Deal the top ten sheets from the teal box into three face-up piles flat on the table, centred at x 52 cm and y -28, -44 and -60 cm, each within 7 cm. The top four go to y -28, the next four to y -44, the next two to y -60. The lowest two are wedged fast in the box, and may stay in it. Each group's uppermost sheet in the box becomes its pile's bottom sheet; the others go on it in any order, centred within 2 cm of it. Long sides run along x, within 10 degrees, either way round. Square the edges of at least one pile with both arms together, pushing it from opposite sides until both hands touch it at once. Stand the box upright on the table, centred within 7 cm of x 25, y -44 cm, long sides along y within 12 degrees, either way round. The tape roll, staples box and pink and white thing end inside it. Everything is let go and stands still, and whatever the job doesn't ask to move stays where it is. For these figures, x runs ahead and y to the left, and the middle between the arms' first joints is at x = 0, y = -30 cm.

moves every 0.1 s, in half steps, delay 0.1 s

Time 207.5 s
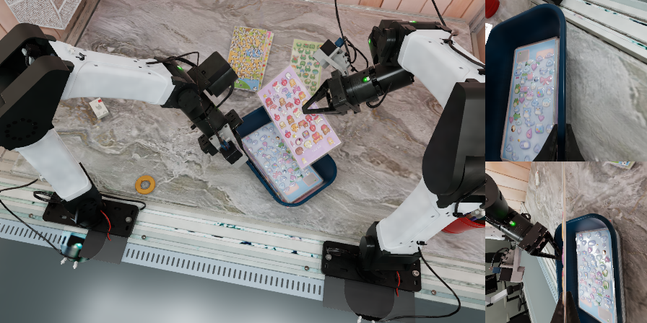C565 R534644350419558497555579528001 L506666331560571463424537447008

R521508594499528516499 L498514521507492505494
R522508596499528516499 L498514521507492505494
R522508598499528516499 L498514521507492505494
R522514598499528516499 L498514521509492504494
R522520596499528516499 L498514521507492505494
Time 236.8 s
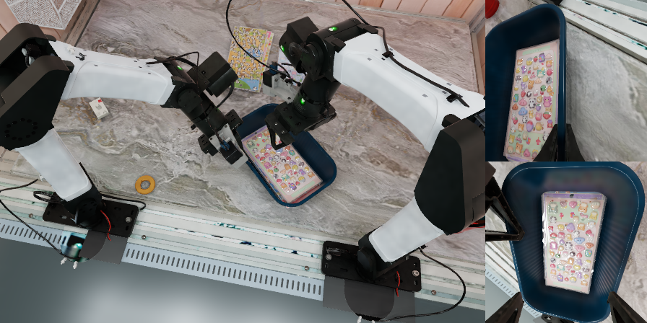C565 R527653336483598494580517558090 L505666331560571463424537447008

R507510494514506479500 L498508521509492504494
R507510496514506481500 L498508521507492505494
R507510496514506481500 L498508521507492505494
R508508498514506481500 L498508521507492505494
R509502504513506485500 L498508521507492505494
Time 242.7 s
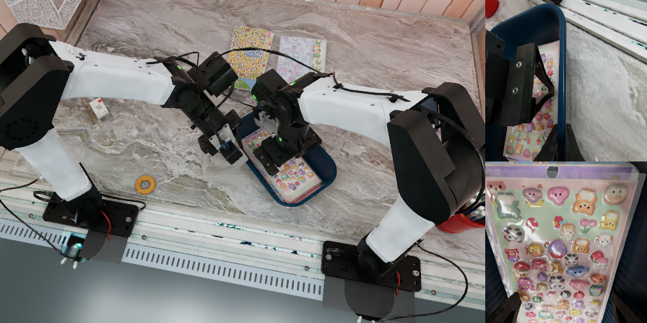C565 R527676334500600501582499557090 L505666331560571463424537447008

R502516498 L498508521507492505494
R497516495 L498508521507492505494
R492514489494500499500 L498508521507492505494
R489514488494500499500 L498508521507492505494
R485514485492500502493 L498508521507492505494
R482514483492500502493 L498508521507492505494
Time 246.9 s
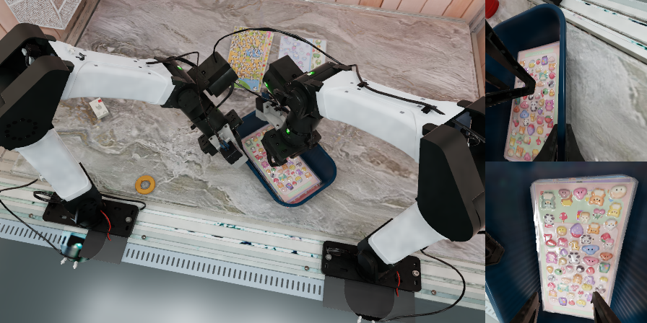C565 R523666330477597495582522554049 L505666331560571463424537447008

R479464498498504558491 L498508521507492505494
R478466502500506559489 L498508521507492505494
R477466507502506561494 L498508521507492505494
R480470514502506559491 L498508521509492504494
R485472517504508558493 L498508521507492505494
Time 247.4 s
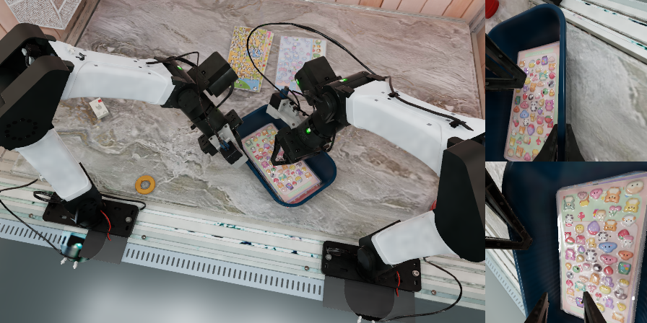C565 R522664329449586493576549544032 L505666331560571463424537447008

R488474519502504551489 L498508521507492505494
R489476517501500543492 L498508521507492505494
R487474515503496532500 L498508521509492504494
R488482511502494522500 L498508521507492505494
R491484506505494515500 L498508521507492505494
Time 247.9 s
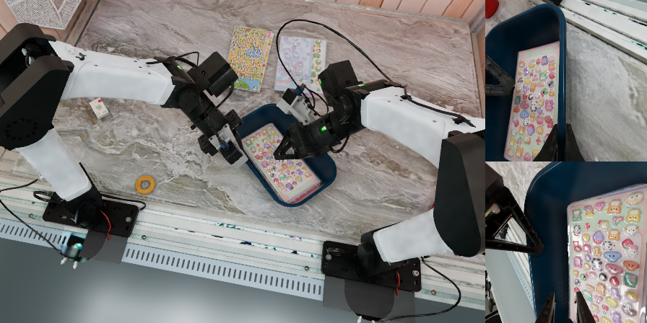C565 R521663331432573493566565538021 L505666331560571463424537447008

R493486507506496511500 L498508521509492504494
R495486507506498509500 L498508521507492505494
R497488507506498507500 L498508521507492505494
R497488507506498507500 L498508521507492505494
R497488507506498507500 L498508521507492505494
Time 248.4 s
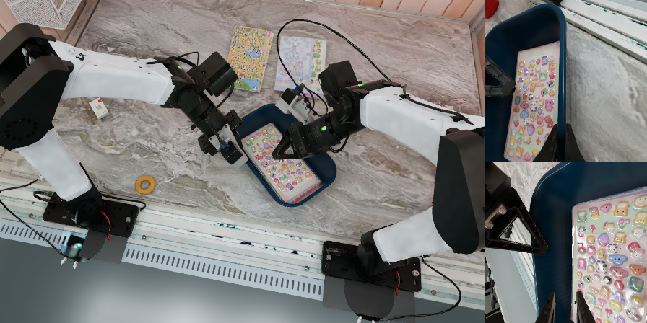C565 R521662331431572493564566539021 L505666331560571463424537447008

R497488507506498507500 L498508521507492505494
R497488507506498507500 L498508521509492504494
R499488506506498507500 L498508521507492505494
R499490506505498505500 L498508521507492505494
R499492504 L498508521507492505494
R499492504 L498508521507492505494
R499492504 L498508521507492505494
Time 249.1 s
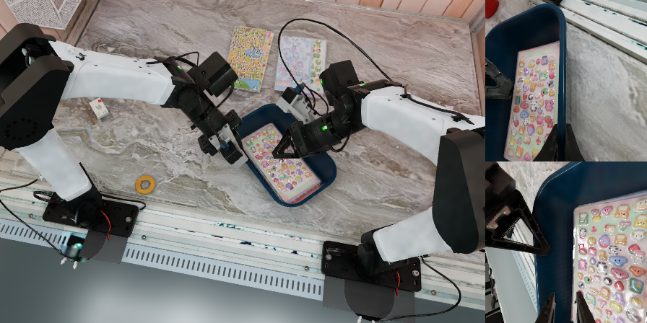C565 R521662331430571493563566540021 L505666331560571463424537447008

R499492504 L498508521509492504494
R499492504 L498508521507492505494
R499492504 L499508523507492505494
R499494504 L498508521507492505494
R499494504 L498508521509492504494
R499494504 L498508521509492504494
R499494504 L498508521507492505494
R499494504 L498508521507492505494
R499494504 L498508521507492505494
R499496504 L498508521507492505494
R503490505503496487512 L498508521507492505494
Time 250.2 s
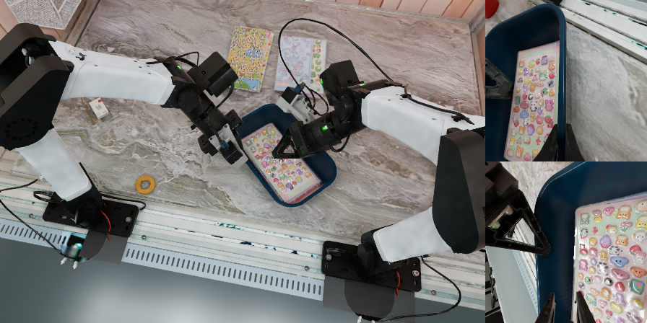C565 R521662331429570493562567541021 L505666331560571463424537447008

R507482507507492474512 L498508521507492505494
R513480505508490460519 L498508521507492505494
R520488496506488450513 L498508521509492504494
R526498488503488444519 L498508521507492505494
R532504487500490443512 L498508521507492505494
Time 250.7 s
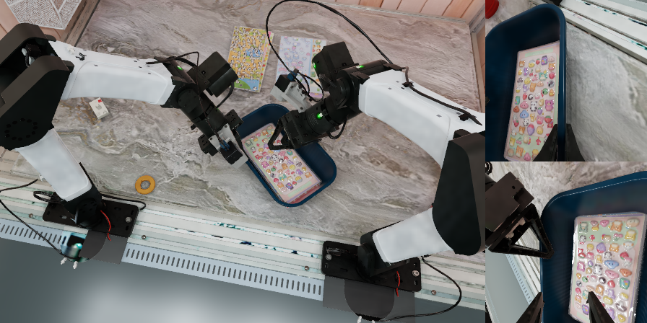C565 R520656335442581495569552550050 L505666331560571463424537447008

R532518487500494441518 L498508521507492505494
R532530485500496439512 L498508521507492505494
R532538487501498436518 L498508521507492505494
R533536491503500436512 L498508521507492505494
R535532499506502438518 L498508521507492505494
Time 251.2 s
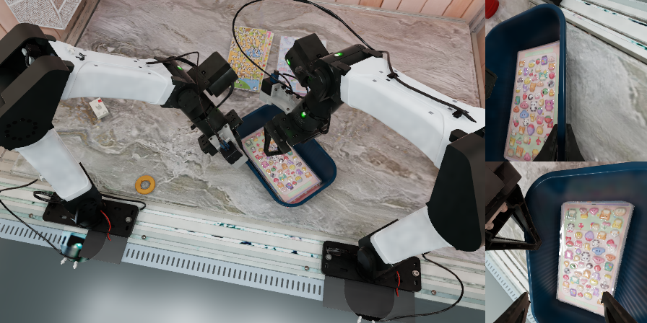C565 R522657333469595495577528557079 L505666331560571463424537447008

R535528501507504437512 L498508521507492505494
R533522501506506452506 L498508521509492504494
R529514500503506467500 L498508521509492504494
R527510501502508479500 L498508521507492505494
R520508500501506484500 L498508521507492505494
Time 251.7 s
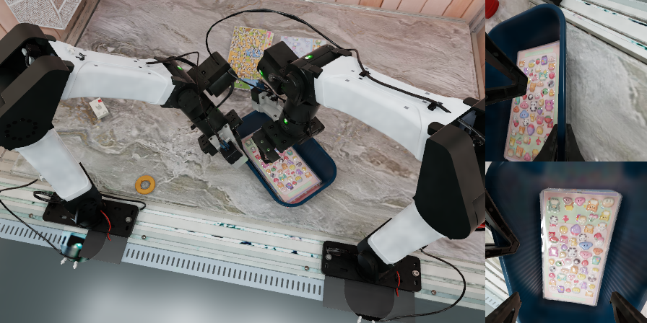C565 R524660333489599498580510559090 L505666331560571463424537447008

R516506501501504485500 L498508521507492505494
R516506499500504488500 L498508521507492505494
R514506499500504488500 L498508521509492504494
R514506499500504490500 L498508521507492505494
R512506500500504490500 L498508521507492505494
R512506500500504490500 L498508521507492505494
R512506500500504490500 L498508521507492505494
R512506500500504490500 L498508521509492504494
R512506500500504490500 L498508521509492504494
R512506500500502490500 L498508521507492505494
R512506500500504490500 L498508521507492505494
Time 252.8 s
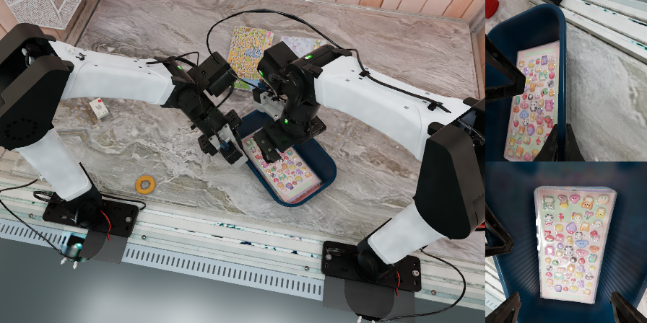C565 R524660333491600499581508558090 L505666331560571463424537447008

R510506500500502490500 L498508521507492505494
R510506498498502490500 L498508521507492505494
R510506498498502492500 L498508521507492505494
R508504498498502492500 L498508521507492505494
R508504498500502492500 L498508521507492505494
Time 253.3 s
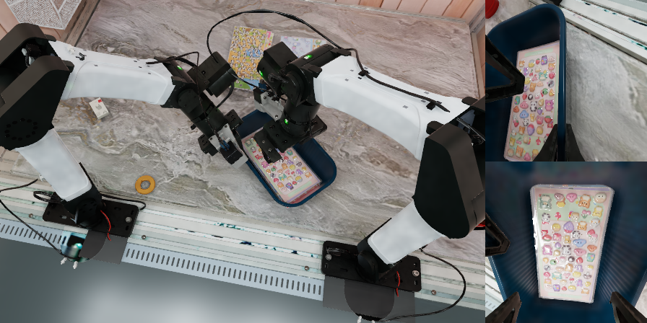C565 R525660333492600499581507558090 L505666331560571463424537447008

R508504498500502492500 L498508521507492505494
R508504498501502494500 L498508521509492504494
R508504498499502494500 L498508521509492504494
R508504498499502494500 L498508521507492505494
R506504499499502494500 L498508521507492505494
R509532496500502490500 L498508521507492505494
R513552493501502485500 L498508521507492505494
R516562490499502484500 L498508521507492505494
R515564493499502486500 L498508521507492505494
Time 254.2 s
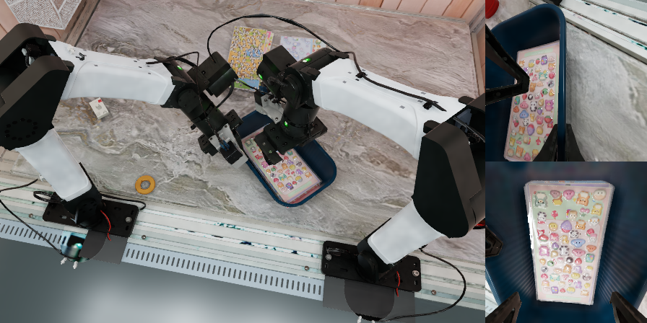C565 R526665332495600498582505557090 L505666331560571463424537447008

R510554500500502490500 L498508521507492505494
R507550503502502491500 L498508521507492505494
R506544501500500492500 L498508521507492505494
R508540498500500492500 L498508521507492505494
R508530498500500492500 L498508521509492504494
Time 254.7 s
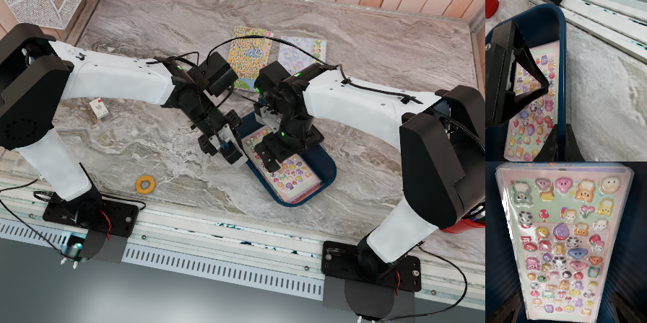C565 R526671333497600497582504557090 L505666331560571463424537447008

R509528496500500492500 L498508521507492505494
R509528494500500492500 L498508521507492505494
R511532492498500492500 L498508521507492505494
R510534490498500492500 L498508521507492505494
R509530492498500492500 L498508521507492505494
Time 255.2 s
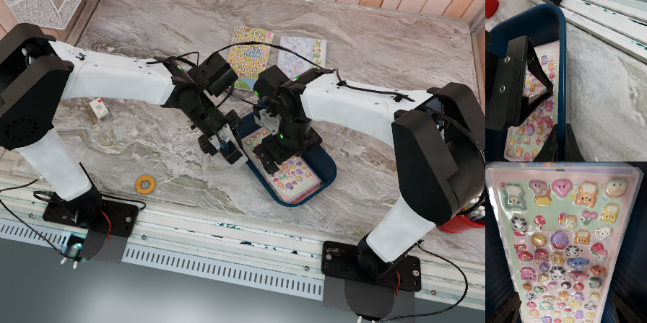C565 R526675333497600498582503557090 L505666331560571463424537447008

R509524492498500492500 L498508521507492505494
R509518492500500492500 L498508521507492505494
R509516492498500492500 L498508521507492505494
R511516492498500492500 L498508521507492505494
R513514491498502492500 L498508521509492504494
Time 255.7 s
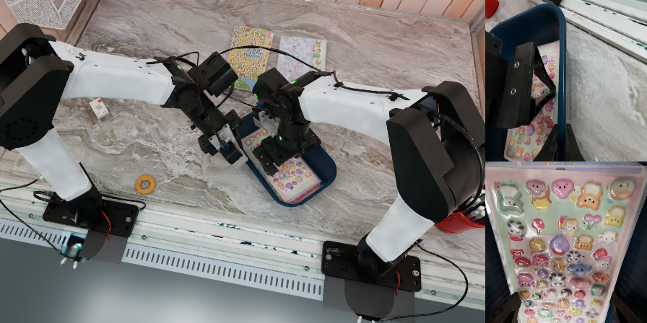C565 R526676333497600498582503557090 L505666331560571463424537447008

R513514491498502492500 L498508521509492504494
R512514489498502492500 L498508521507492505494
R512514489498500492500 L498508521507492505494
R513514491498500492500 L498508521507492505494
R513514491498500492500 L498508521509492504494
R511514492498500492500 L498508521509492504494
R511514492498500492500 L498508521507492505494
R513514491498500492500 L498508521507492505494
R512514489498500492500 L498508521507492505494
R513514491498500492500 L498508521507492505494
R513514491498500492500 L499508523509492504494
R513514491498500492500 L498508521507492505494
R513514491498500492500 L498508521507492505494
R511514492498500492500 L498508521507492505494
R511514492498500492500 L498508521509492504494
R511512492498500492500 L498508521507492505494
R511512492498500492500 L498508521507492505494
R511512492498502492500 L498508521509492504494
R511512492499502494500 L498508521507492505494
R511512492499502494500 L498508521507492505494
R506512489497500495500 L498508521509492504494
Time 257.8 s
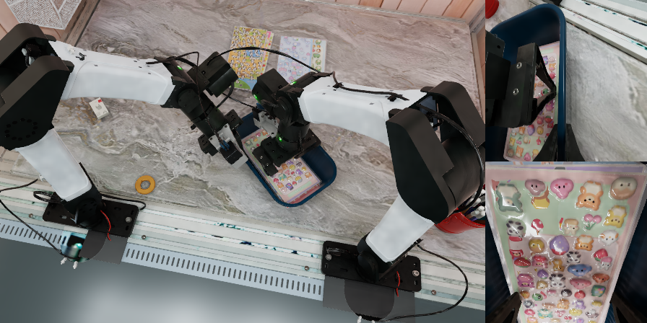C565 R526676333498600499582503557090 L505666331560571463424537447008

R501512484497500495500 L498508521507492505494
R496510480497500495493 L498508521507492505494
R492510479495500497493 L498508521507492505494
R494510481 L498508521507492505494
R494510481494500499500 L498508521507492505494
R496510480494500499500 L498508521507492505494
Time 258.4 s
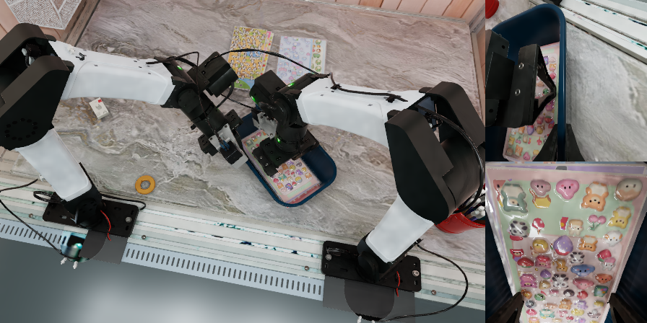C565 R525676333499600500582501557085 L505666331560571463424537447008

R496510480494498499500 L498508521507492505494
R496510480494498499500 L498508521507492505494
R496510480494498499500 L498508521507492505494
R496510480494498499500 L498508521507492505494
R496510480494498499500 L498508521507492505494
R496510480494498499500 L498508521507492505494
R501510485494498499500 L498508521507492505494
R506510489 L498508521507492505494
R511510492495498497500 L498508521507492505494
R511510494 L498508521507492505494
R516510497 L498508521507492505494
R520510500 L498508521507492505494
R518510498 L498508521507492505494
R516510499 L498508521507492505494
R516510497 L498508521509492504494
R516510497 L498508521507492505494
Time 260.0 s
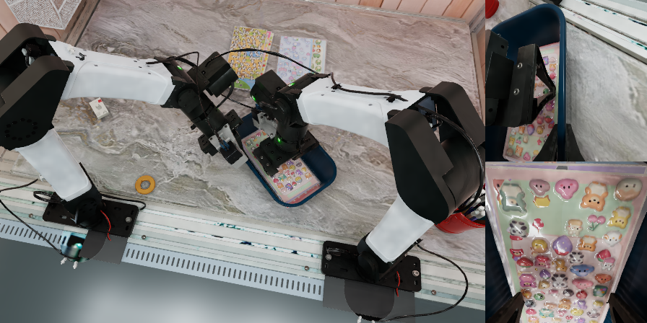C565 R526676333498600499582502557084 L505666331560571463424537447008

R516510497 L498508521507492505494
R516510497 L498508521507492505494
R516510497 L498508521507492505494
R516510497 L498508521509492504494
R516510497 L498508521507492505494
R516508497 L498508521507492505494
R516508497 L498508521507492505494
R516508499499500494500 L498508521507492505494
R518506500500500492500 L498508521507492505494
R521506504500500492500 L498508521509492504494
R526506507500500492500 L498508521507492505494
R526506507500500492500 L498508521507492505494
R526506505500502492500 L498508521507492505494
R524506505500502492500 L498508521507492505494
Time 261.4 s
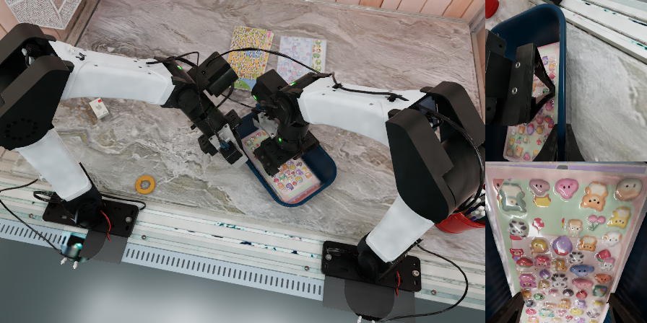C565 R526676333498600499581503558084 L505666331560571463424537447008

R524506505500502492500 L498508521509492504494
R524506505500502492500 L498508521507492505494
R524506505500502492500 L498508521507492505494
R524506505500504492500 L498508521507492505494
R524506505500504492500 L498508521507492505494
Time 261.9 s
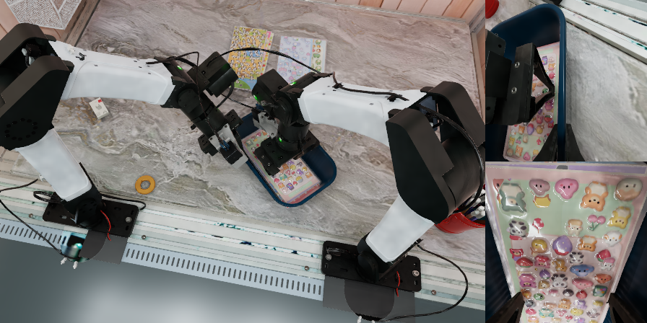C565 R526676333498600499581503559084 L505666331560571463424537447008

R526504507502504489500 L498508521507492505494
R528504508504504489500 L498508521507492505494
R533504512503504487500 L498508521509492504494
R535504513505504487500 L498508521507492505494
R535504513505504487500 L498508521507492505494
R535504513505504487500 L498508521507492505494
R533504512505504487500 L498508521507492505494
R533504512505504487500 L498508521507492505494
R533504512505504487500 L498508521507492505494
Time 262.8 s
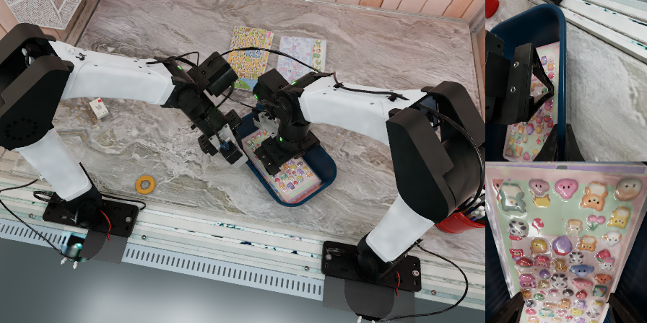C565 R526676333498600499581503559084 L505666331560571463424537447008

R533504512505504487500 L498508521507492505494
R533504512505504487500 L498508521507492505494
R533504512505504487500 L498508521507492505494
R524506505503504487507 L498508521507492505494
R514506499502504489507 L498508521507492505494
R514506497502504489505 L498508521507492505494
R504506491501504494500 L498508521509492504494
R502506489499504494500 L498508521507492505494
R497506486499504494500 L498508521507492505494
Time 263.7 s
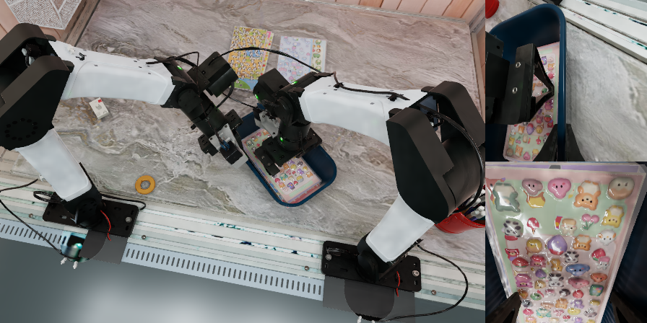C565 R527676334499600499581501558090 L505666331560571463424537447008

R495506487499504494500 L498508521507492505494
R493506485 L498508521507492505494
R490506484497502496500 L498508521507492505494
R493506485 L498508521507492505494
R493506485 L498508521507492505494
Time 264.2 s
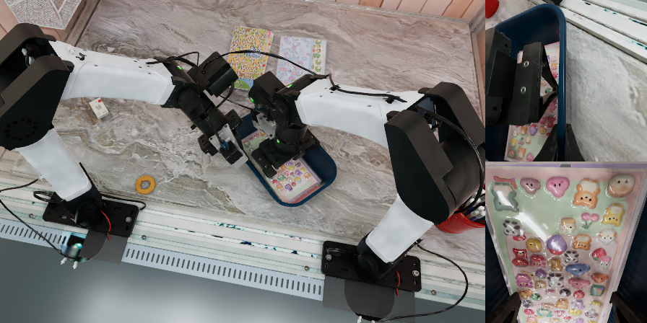C565 R526676333500600500582500557090 L505666331560571463424537447008

R495506487 L498508521507492505494
R496506489 L498508521507492505494
R496506489 L498508521507492505494
R495506487 L498508521507492505494
R495506487 L498508521507492505494
R496506489 L498508521507492505494
R496506489 L498508521507492505494
R495506487496500499496 L498508521507492505494
R493506487 L498508521507492505494
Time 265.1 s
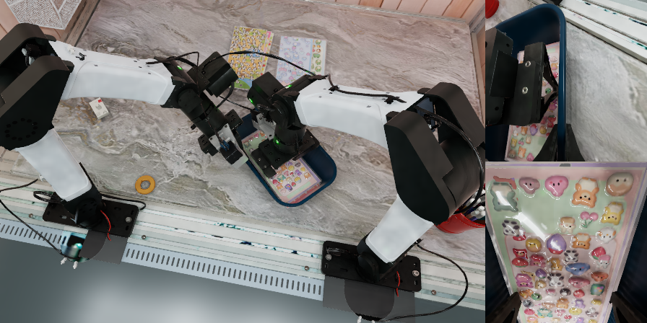C565 R525676332501600500582499557089 L505666331560571463424537447008

R496506489 L498508521507492505494
R498506488 L498508521507492505494
R498506488 L498508521507492505494
R498506490 L498508521507492505494
R498506490 L498508521507492505494
R498506488 L498508521507492505494
R498506488 L498508521507492505494
R498506488 L498508521507492505494
R498506490 L498508521507492505494
R498506490 L498508521507492505494
R496504489493500504500 L498508521507492505494
R493504487489500508500 L498508521507492505494
R491504486488500511500 L498508521507492505494
R491502486488500511500 L498508521507492505494
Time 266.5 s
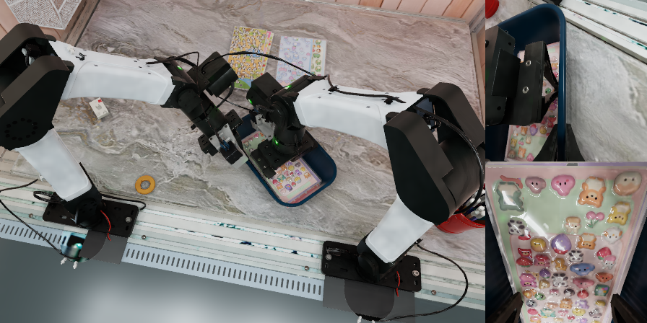C565 R525676332500600500582501557087 L505666331560571463424537447008

R490502482488500513493 L498508521507492505494
R487500478487500515493 L498508521507492505494
R487500476486500513500 L498508521507492505494
R487500474488498513500 L498508521507492505494
R485500475488498513500 L498508521507492505494
